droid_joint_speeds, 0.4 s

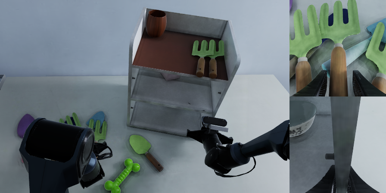R joints 47 114 -39 73 -56 -22, 364 -161 68, 87 -23 -43, -25 -97 1, 11. L joints -18 102 -16 -43 -44 6, 312 321 40, 72 31 -62, 40 -92 1, 34. Camera -111 182 728, 70 -12 -71, -9 -99 8

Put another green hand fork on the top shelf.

[0.00, 0.00, 0.00, 0.00, 0.00, 0.00, 1.00, -0.04, -0.03, -0.02, -0.09, 0.04, 0.06, 1.00]
